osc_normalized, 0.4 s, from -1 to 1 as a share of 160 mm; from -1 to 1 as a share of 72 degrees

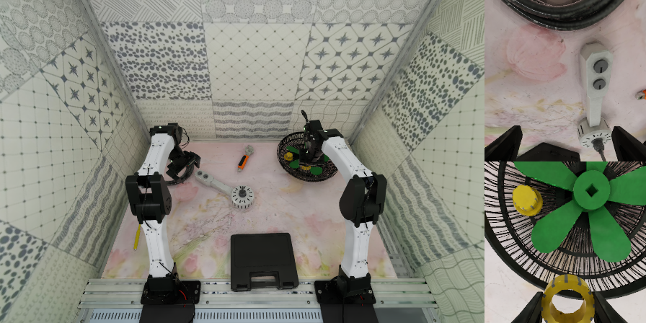R 480 -235 134, 28 -2 -96, -10 -99 -1, 47. L 425 285 134, 2 -21 -98, 77 -63 15, 92. Camera -109 61 875, 63 -1 -78, 0 -100 1

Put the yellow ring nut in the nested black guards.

[0.087, -0.051, -0.239, 0.000, 0.001, -0.002, 0.24, 0.000, 0.000, 0.000, 0.000, 0.000, 0.000, -1.00]
